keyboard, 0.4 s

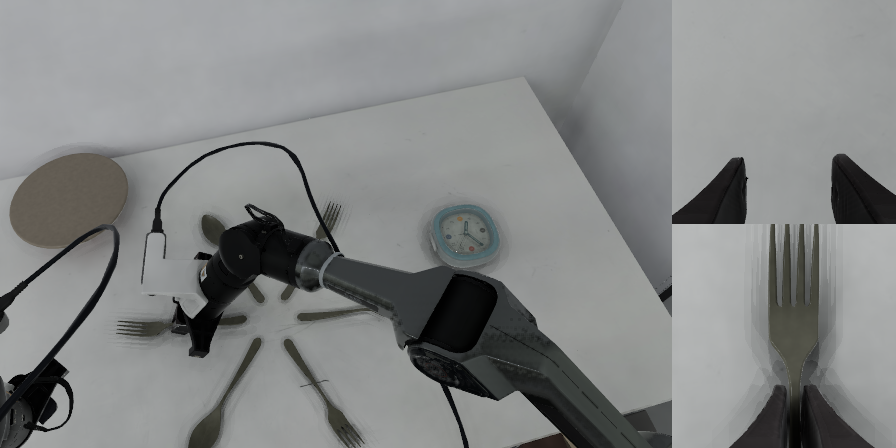R -214 755 302, -55 83 -11, -10 6 99, 5. L -341 639 141, -27 94 19, 59 1 80, 35. Camera 770, 0 85 53, 100 0 0

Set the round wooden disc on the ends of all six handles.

R> a1 z22
